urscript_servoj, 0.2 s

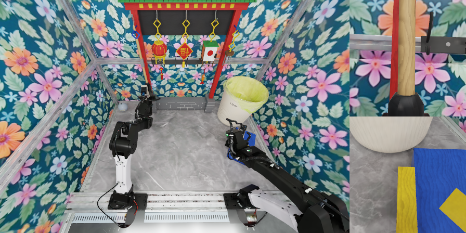R joints 19 62 37 -24 38 32, 299 -313 140, 67 -43 -61, -48 -87 8, 0. L joints -10 126 80 75 -11 3, 598 234 305, 88 3 47, 2 -100 3, 24. Camera -46 62 799, 62 0 -78, 0 -100 0
servoj([0.3346, 1.0889, 0.6463, -0.4219, 0.6692, 0.5612]) # right
rq_move(255) # right
servoj([-0.1673, 2.2025, 1.4026, 1.3096, -0.1886, 0.0532]) # left
rq_move(188) # left

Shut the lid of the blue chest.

servoj([-0.1679, 2.1962, 1.4068, 1.3072, -0.1901, 0.0490]) # left
rq_move(255) # left
